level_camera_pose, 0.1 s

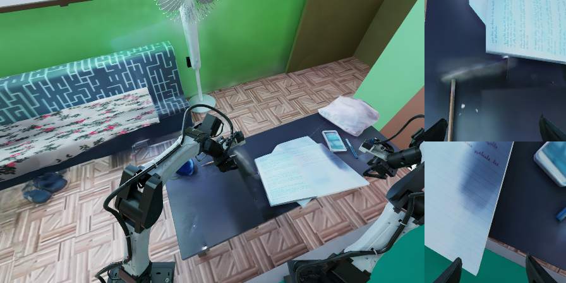R 620 717 407, -30 92 24, 69 3 73, 64. L 58 671 440, 62 77 14, 29 -6 -96, 92. Camera 802, -2 79 62, 100 3 0
R655679352470592524569503573064 L514668360562577514529494404092

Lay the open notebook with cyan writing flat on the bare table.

R656675345471593521560500580061 L526669362568573504510496401092
